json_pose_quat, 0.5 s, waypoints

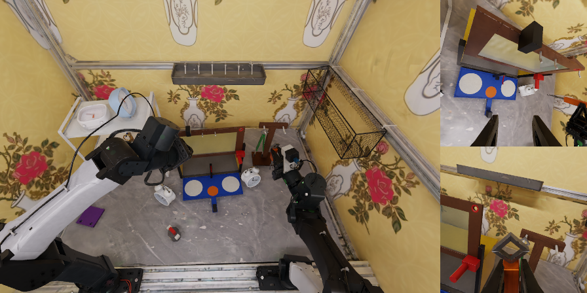R 352 -275 283, 94 33 11, 31 -93 20, 16. L 307 39 331, 64 -33 -70, 19 -81 56, 39. Camera -63 -63 801, 65 -2 -76, -2 -100 1
{"right": {"position": [0.352, -0.275, 0.283], "rotation": [0.050, -0.644, -0.179, -0.742], "gripper": 0.016}, "left": {"position": [0.307, 0.039, 0.331], "rotation": [0.246, 0.902, 0.190, 0.301], "gripper": 0.039}}

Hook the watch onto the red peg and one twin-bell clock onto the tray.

{"right": {"position": [0.264, -0.158, 0.349], "rotation": [0.075, -0.479, -0.427, -0.763], "gripper": 0.000}, "left": {"position": [0.252, 0.039, 0.322], "rotation": [0.507, 0.807, 0.297, 0.063], "gripper": 0.045}}
